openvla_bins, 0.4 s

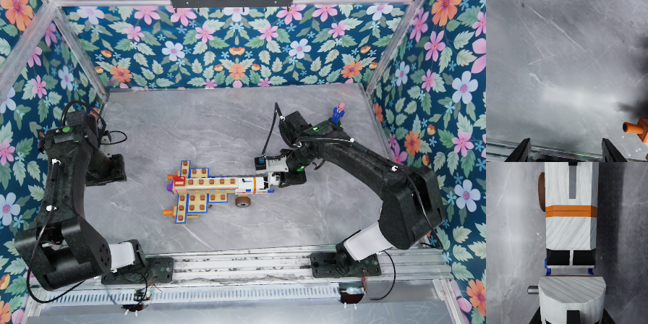R 116 52 841, -32 49 81, -5 -87 50, 39. L -372 51 788, -4 39 92, 98 -16 12, 54. Camera 877, 1 -51 -86

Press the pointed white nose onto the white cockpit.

127 128 128 128 128 128 0 128 128 128 128 128 128 141
